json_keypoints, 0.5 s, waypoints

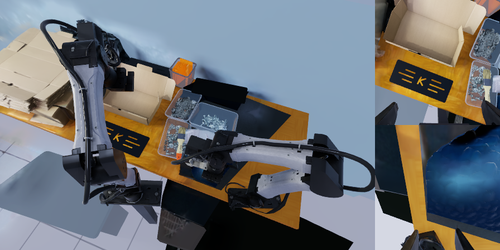R 63 -65 77, 1 -3 -100, 94 -33 2, 37. L 275 275 306, 46 -1 -89, 2 -100 2, 92. Camera -195 40 836, 53 -1 -85, 3 -100 3
{"right": {"points": [62.0, -62.0, 197.4, 36.4, -55.7, 76.9, 90.1, -74.6, 77.9]}, "left": {"points": [220.1, 276.3, 412.6, 276.1, 219.4, 307.0, 273.9, 331.2, 304.8]}}

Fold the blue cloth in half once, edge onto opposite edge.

{"right": {"points": [58.0, -63.0, 144.4, 31.6, -55.9, 24.3, 84.2, -75.1, 24.6]}}
